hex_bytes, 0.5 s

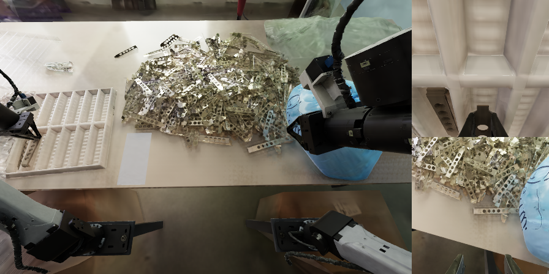R 198 307 166, -14 87 47, 96 0 28, 40. L -591 526 247, 1 99 -12, 99 0 12, 18. Camera 568, 0 91 42, 100 0 0

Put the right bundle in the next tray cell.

80080080080080080090C80D80687D80580581BF7D
